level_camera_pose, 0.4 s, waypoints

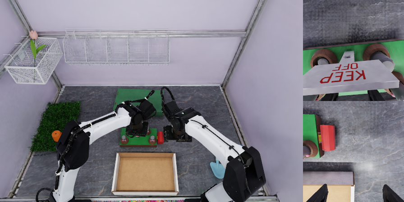R 116 740 397, 1 98 22, 100 -1 -1, 77. L -66 793 457, 2 98 22, 99 1 -12, 40. Camera 864, 0 76 65, 100 0 0
R529685349501598522600499499077 L484698364502598522599501488040

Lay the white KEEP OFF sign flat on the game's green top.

R529685349501598522600499499078 L483701365501598520599501488040
